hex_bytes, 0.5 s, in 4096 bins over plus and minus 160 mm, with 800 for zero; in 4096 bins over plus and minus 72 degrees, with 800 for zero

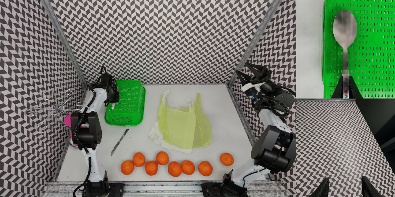R 409 446 521, -73 -30 62, 26 -95 -15, 50. L -231 773 611, 3 90 43, 100 -2 -3, 11. Camera 903, -1 78 63, 100 1 0

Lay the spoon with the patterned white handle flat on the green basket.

8008008008008008007898037FF8037FB7FF802FFF
